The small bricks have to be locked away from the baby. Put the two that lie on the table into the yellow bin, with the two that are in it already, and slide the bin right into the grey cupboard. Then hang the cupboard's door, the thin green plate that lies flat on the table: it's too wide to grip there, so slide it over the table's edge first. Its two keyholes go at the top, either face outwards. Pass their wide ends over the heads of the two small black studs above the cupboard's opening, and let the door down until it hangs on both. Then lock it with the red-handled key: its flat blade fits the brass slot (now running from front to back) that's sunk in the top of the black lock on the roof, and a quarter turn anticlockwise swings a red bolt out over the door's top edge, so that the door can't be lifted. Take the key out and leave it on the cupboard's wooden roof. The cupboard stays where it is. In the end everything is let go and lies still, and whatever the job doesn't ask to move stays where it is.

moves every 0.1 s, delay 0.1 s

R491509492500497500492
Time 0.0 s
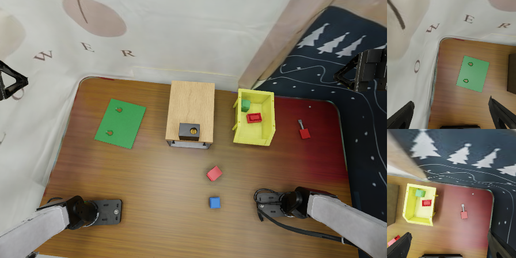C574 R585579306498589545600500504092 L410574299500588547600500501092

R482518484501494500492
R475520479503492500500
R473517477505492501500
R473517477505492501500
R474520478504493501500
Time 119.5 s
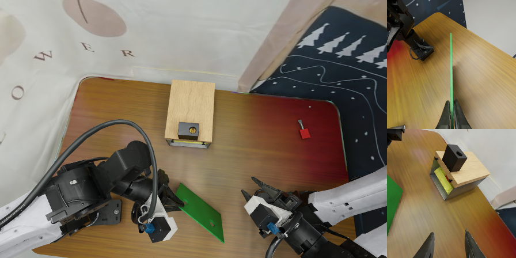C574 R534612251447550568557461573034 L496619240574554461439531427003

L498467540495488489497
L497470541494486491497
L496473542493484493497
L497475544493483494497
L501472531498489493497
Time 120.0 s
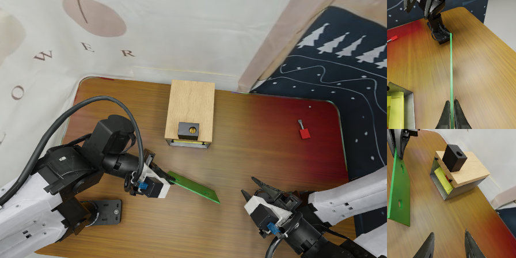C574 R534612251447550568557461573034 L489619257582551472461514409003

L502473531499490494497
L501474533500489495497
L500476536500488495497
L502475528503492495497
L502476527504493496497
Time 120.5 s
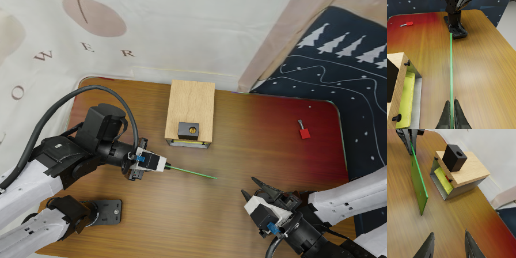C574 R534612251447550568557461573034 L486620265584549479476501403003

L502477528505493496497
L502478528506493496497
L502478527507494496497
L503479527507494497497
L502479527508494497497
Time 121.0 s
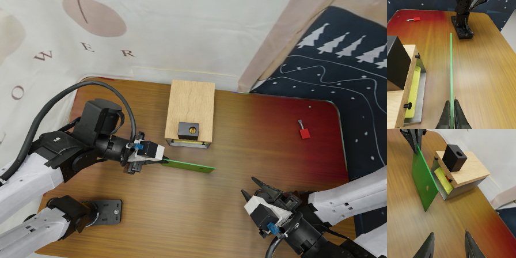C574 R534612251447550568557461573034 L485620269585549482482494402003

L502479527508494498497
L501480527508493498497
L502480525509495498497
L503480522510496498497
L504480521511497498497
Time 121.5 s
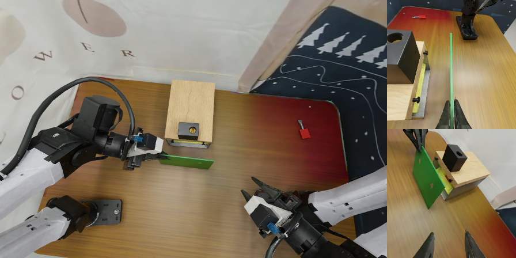C574 R534612251447550568557461573034 L484620271586549484487490401003

L503480520511497498497
L503480520511497498497
L504480520511497498497
L504481516510498497497
L503484509507500496497
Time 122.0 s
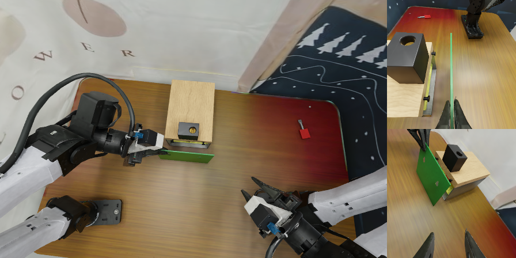C574 R534612251447550568557461573034 L484619275585551489490495401003

L502488503504501496497
L502491500502501497497
L502494498501502497497
L502495498
L502497498
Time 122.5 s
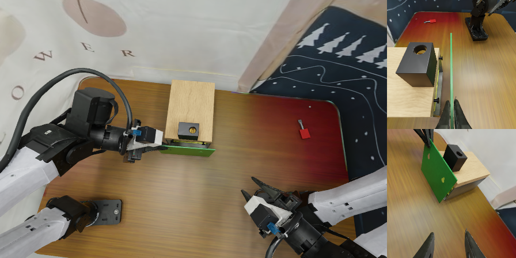C574 R534612251447550568557461573034 L484616277586550492491500400003

L502498498
L501499498
hold
hold
hold
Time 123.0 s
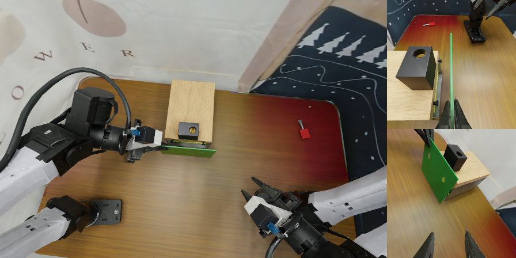C574 R534612251447550568557461573034 L485615277587548491490500401003

hold
L500502503
L501503506
L502504508
L501505509
L501505510501499500497
L501505510
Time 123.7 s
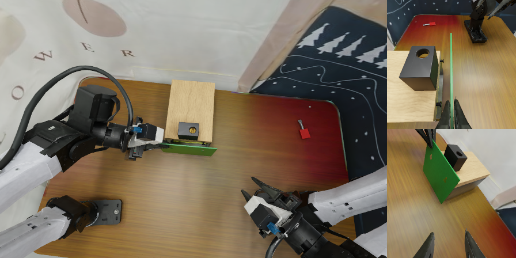C574 R534612251447550568557461573034 L485616278587548491490500401003

L501505507
L500504504
L500503503
L499502503
L499503503
L500503504
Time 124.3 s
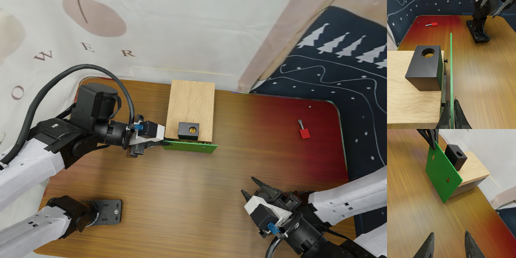C574 R534612251447550568557461573034 L486617280587548492490501400003

L500502505
L500501506
L500500506
L500501505
L500501505
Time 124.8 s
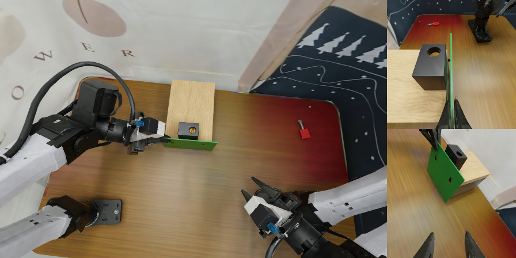C574 R534612251447550568557461573034 L486617282587548492491501400003

L500501504
hold
hold
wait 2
L498502500
L498502500
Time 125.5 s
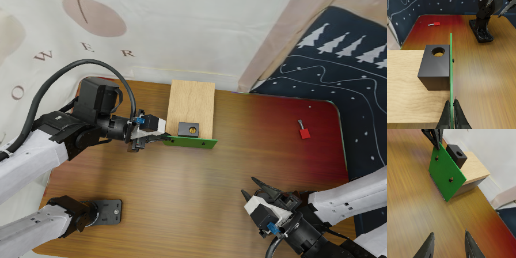C574 R534612251447550568557461573034 L486617284587548492490501400003

L498502500
L498502500499500500497
L498504499
L499505499
L499506499
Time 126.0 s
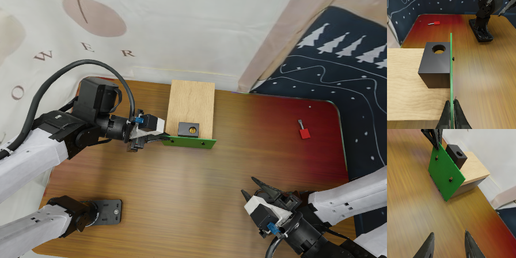C574 R534612251447550568557461573034 L485618284587548492490500400003

L500507499
L499508499
L499510499
L498510499
L498509499
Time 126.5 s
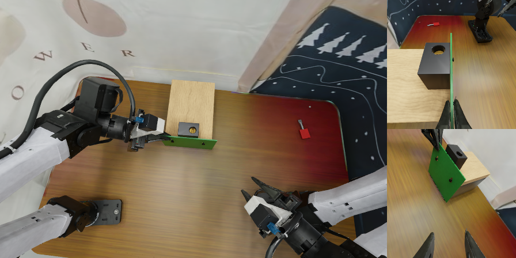C574 R534612251447550568557461573034 L486618284588547491489500401003

L497509499
L497509499
L497509499
L497509499
L498508499
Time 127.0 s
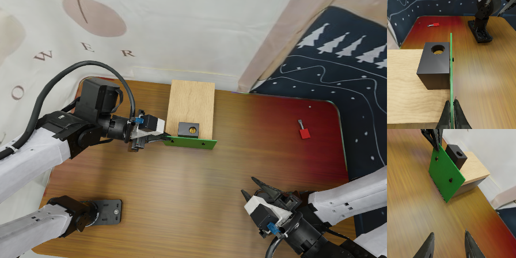C574 R534612251447550568557461573034 L486618284588546491489501401003

L498506499
L498506499
L498505499
L498505499
L498505500
L498504500
L499503500
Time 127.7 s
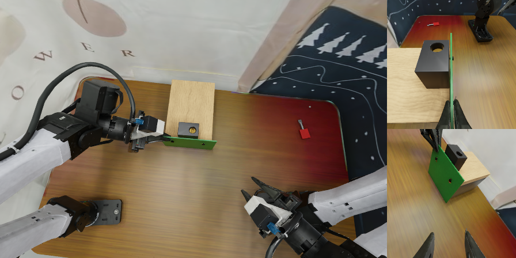C574 R534612251447550568557461573034 L486619284588546491489501401003

L499503500
L499503500
L499502500
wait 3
R512503510494505499500 L500500501500500500521
R523505520488510499500 L500500501500500500521
R521506518489509499500 L501499501500500500514
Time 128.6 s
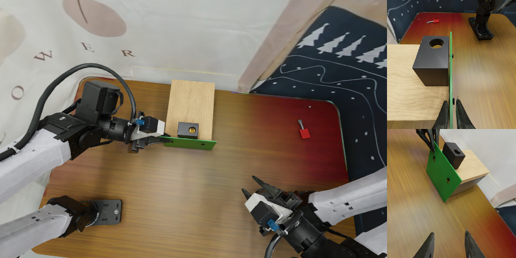C574 R536612253449552569560464572034 L485620283587548491490500400015

R523508519489508496500
R527511521488509493500
R523510516490505494500
R523512514489502491500
R525514517486503491500
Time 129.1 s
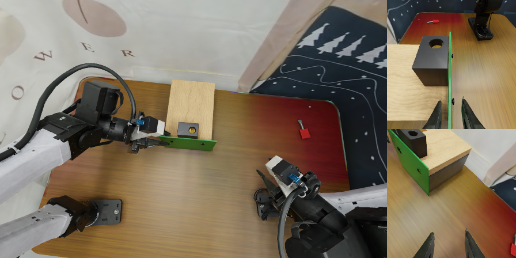C574 R545613262459561568574479563034 L485620283587548491490499400022

R521514512489499490500
R518519505487491488500 L497493501
R515522505484491490500 L492487501
R511519504485490494500 L492485502
R504519503484486497500 L492481503504501497500
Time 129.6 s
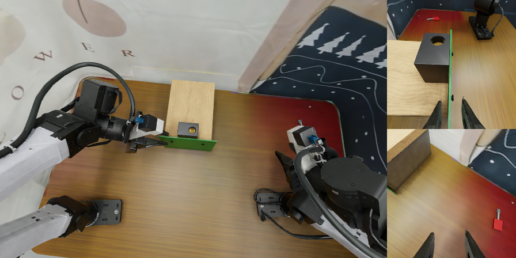C574 R561615274482574565589484542034 L484620283586550491492495400022

R505520508483488499500 L492476502506502496500
R505516510486491501500 L494473502507503495500
R507512513488493503500 L496467503509504493500
R512509517490497503500 L497465503509504492500
R516509519490499503500 L497465502509504492500
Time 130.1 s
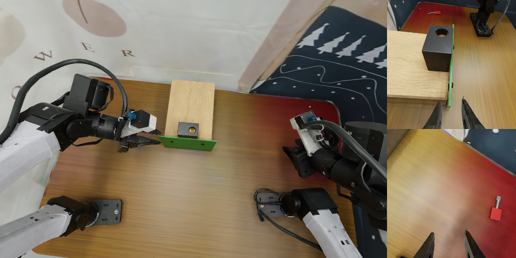C574 R569622277486586549590490542034 L479619284584553491494492401022

R519511519490501503500 L501469501509505492500
R522512520491502502500 L504473500509505491500
R524513520491504502500 L505477499507505491500
R525514520491505501500 L505478499506504491500
R527514521491506501500 L505478499506504491500
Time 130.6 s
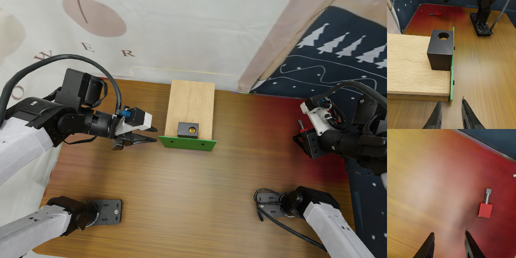C574 R582629286491594533594498533034 L477615285584554492494494400022

R527513520491506500500 L506478499505504491500
R521509514493504500500 L505480498504503492500
R518507512495504499500 L504485498502502494500
R516507511496504499500 L503491498501501496500
R516508511496504500500 L502496499
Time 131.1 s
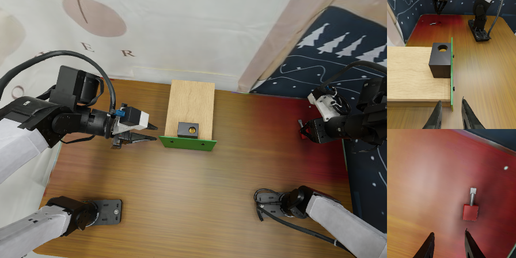C574 R592634293493597522597501525034 L478611285587549492491500400022

R513507509496504500500
R511505508496503500500
R508504507497502500500
R508504506498502500500
R507504505498503501500
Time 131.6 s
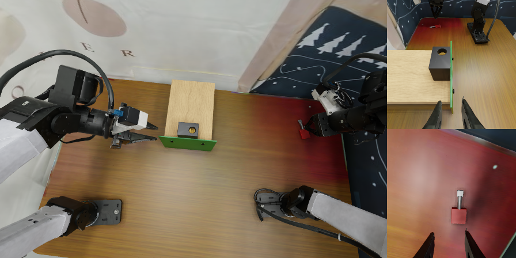C574 R597637296496598517598501521034 L478610284588548492490500400022

R507504505498503501500 L499502499
R506504506498503501500 L499502499
R504503504 L500502499
R502502503 L500503499
R500501502 L499503499
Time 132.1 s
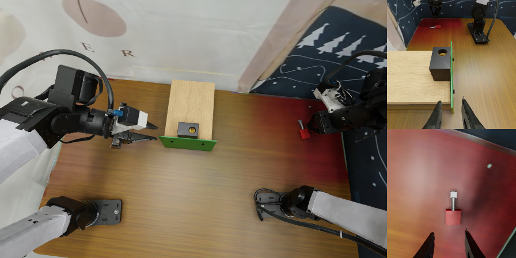C574 R600638297496599514598501518034 L478609285588547492490501400022

R499501502 L499503499
R499501503 L499503499
R499501502 L499503499
R499501502 L499503499
L499503499
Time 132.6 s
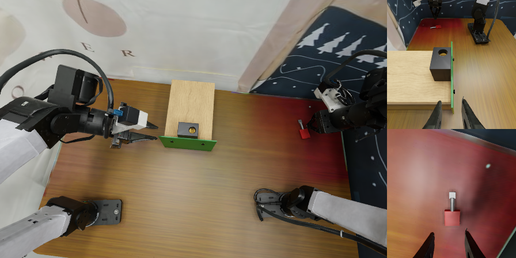C574 R600638297496599514598501517034 L478609285588547492490501400022

L499503499
L500502499
L500502499
L500502499
hold
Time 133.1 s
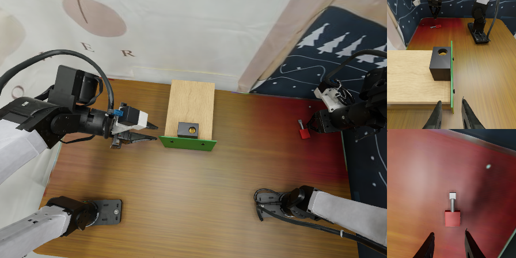C574 R600638297496599514599502517034 L478610284588548492491501400022

hold
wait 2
R501512502
R502521504
R500526500
R496529491495500502500
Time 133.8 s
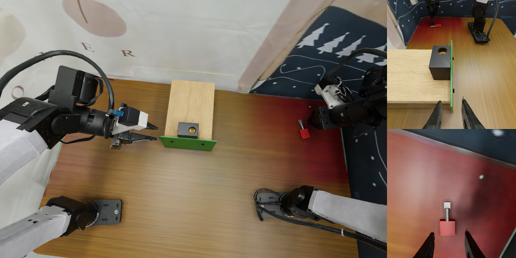C574 R602639301497598518599499517034 L478610284587548492491500400022

R494527489495500502500
R493525489495500502500
R493522488495500502500
R492520488495499502500
R492517488495499502500
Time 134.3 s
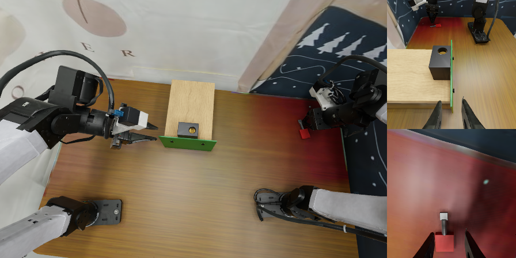C574 R602647303497598518599500517034 L478610284587548492491500400022

R492516488496499502500
R492517488496499501500
R492518488496499501500
R492517487495499502500
R492514487495500502500
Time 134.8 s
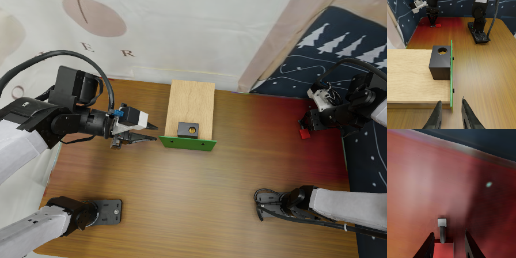C574 R603650303497598519599500517034 L478610284587548492491500400022

R492512487495500502500
R492510487496499501500
R493510487496499501500
R493510487496499501500
R493509488496499501500
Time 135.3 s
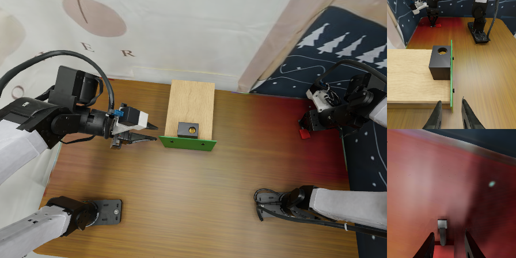C574 R602650303497598518599500516034 L478610284587548492491500400022

R494507491497499501500
R496504495
R497502497
hold
hold
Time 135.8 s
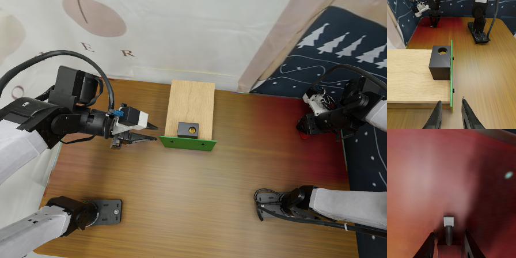C574 R601653300495599515599502517034 L478610284587548492491500400022

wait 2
R500500500500500500494
R500500500500500500494
R500500500500500500488
R500500500500500500488
R500500500500500500488
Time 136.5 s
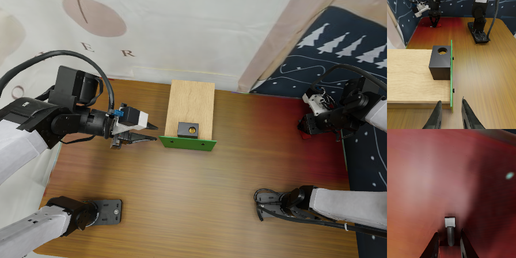C574 R601653300495599515599502517021 L478610284587548492491500400022

R500500500500500500490
R500500500500500500492
R500500500500500500494
R500500499500500500495
R500500500500500500495
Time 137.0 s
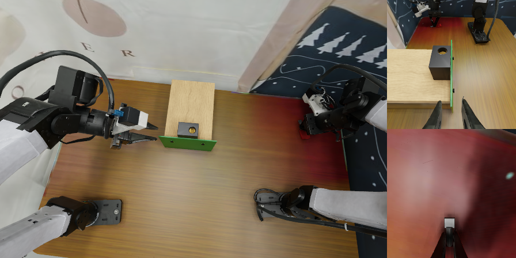C574 R601653300495599515599502517008 L478610284587548492491500400022

R500500500500500500495
R500500500500500500504
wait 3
R500493500 L513493503500499503532
R500486499 L526486505501497506532
R500479501500501500500 L535480508501495509515
R503477508 L527479510501493508500
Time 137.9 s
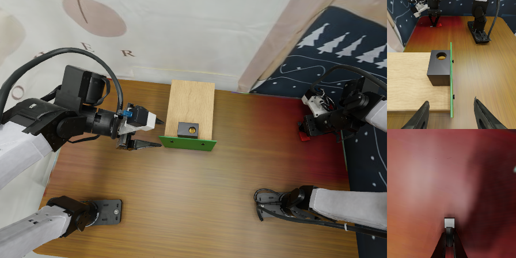C574 R599652297494599511598504517008 L483609284586551492490501401054

R501474514503503499500 L527479513501491509500
R497474514502505500500 L530480514501491511500
R493474513500507502500 L537476516502491511500
R496478513502507501500 L528484516501491510500
R494479514501509502500 L527487516501490511500
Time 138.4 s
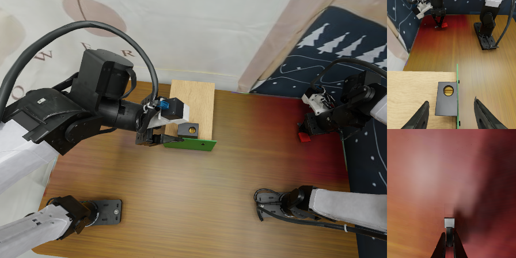C574 R596648296491599505599508514008 L496600286581559496493503400054

R488480511498510504500 L530485516502490511500
R484479512497512506500 L537480516503491511500
R488484513499511505500 L528484515503491509500
R487487512498511506500 L528484516503491509500
R484486509496512507500 L530483516503491510500
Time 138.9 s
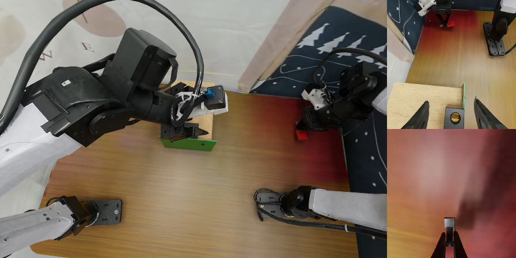C574 R591642296486599499599514502008 L509594288572570502500503400054

R481485510495512507500 L538479516504491510500
R485487512498511506500 L530484514505492508500
R480485511495513508500 L517491512504493505500
R474482508492516510500 L506496510503495503500
R468480509490519512500 L503498508502497502500
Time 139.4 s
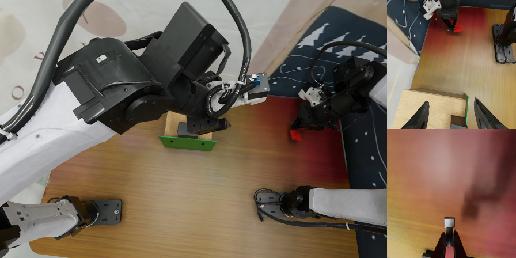C574 R583639295478597489597521488008 L520589291564577508506506400054

R466479510490521513500 L503498506502498501500
R464479510489522513500 L503498505
R463479510489522514500 L503498505
R462478509488522514500 L503499504
R462478509488522514500 L502500502
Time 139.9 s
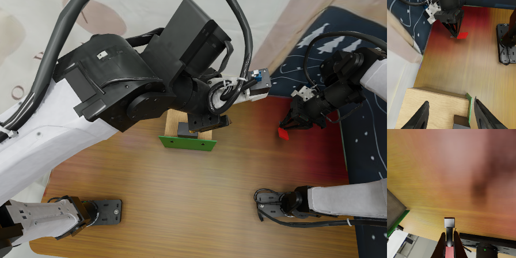C574 R570632294460589478588530462008 L520588293563577511508507401054

R461477509487522514500 L502500500
R461477509487522515500
R461477508487522515500
R461476508486522515500
R460475507485522515500
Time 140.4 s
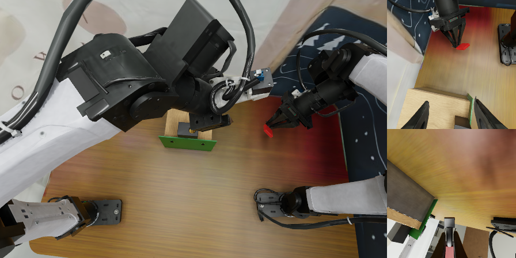C574 R556626294442577475570532437007 L521588293563577511508508401054

R460475506485522516500
R460475504484522516500
R460475502484522516500
R460473500483522516500
R460471500483522517500
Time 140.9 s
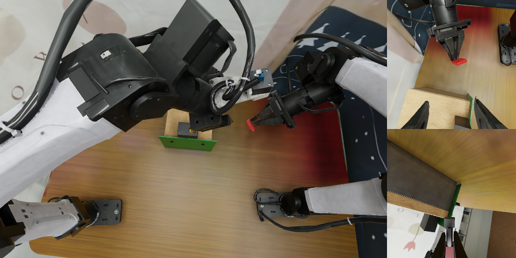C574 R544621295427564477550528418007 L521588293563577511508508401054

R472475500486516513500
R475476498485515512500
R477479499487514512500
R477478497487514511500
R484481497488510509500
